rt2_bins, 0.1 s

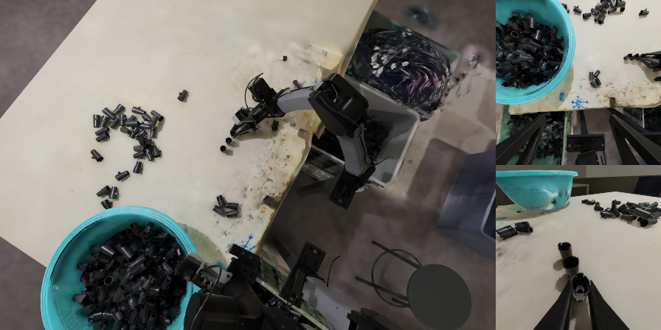R 464 -132 30, 40 85 -34, 90 -43 -2, 22. L 271 228 316, 45 -2 -89, -2 -100 1, 92. Camera 288 80 848, 9 -15 -98, -87 -50 0

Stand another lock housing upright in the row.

0 128 128 128 127 128 128 230 128 128 128 128 128 128 0
